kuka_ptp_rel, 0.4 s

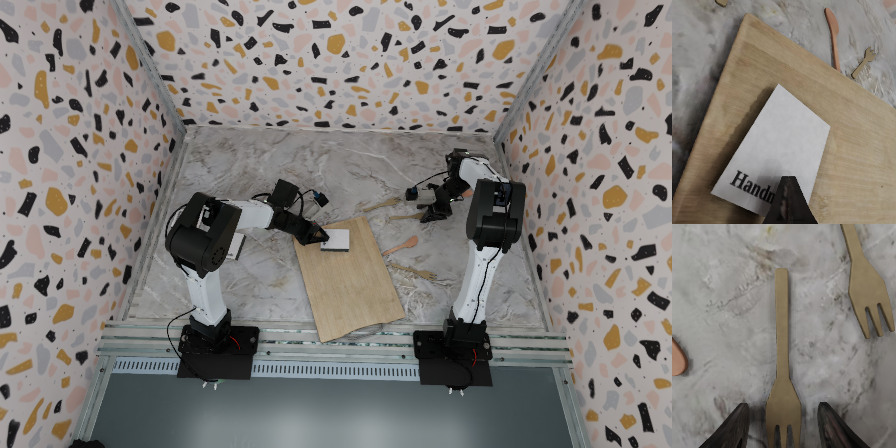R joints -4 127 94 -62 -24 -101, 399 -265 17, -6 42 -91, 100 10 -2, 49. L joints -24 108 53 -9 46 13, 293 38 40, -2 -79 -62, -75 -40 53, 0. Camera -190 14 960, 50 -1 -87, 2 -100 2

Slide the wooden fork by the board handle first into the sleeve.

R: PTP_REL {A1 0.03, A2 0.14, A3 -0.35, A4 0.41, A5 0.07, A6 0.08}
R: GRIP(46.2)
L: PTP_REL {A1 -0.01, A2 -0.02, A3 0.04, A4 0.29, A5 1.02, A6 -0.07}
L: GRIP(0.3)
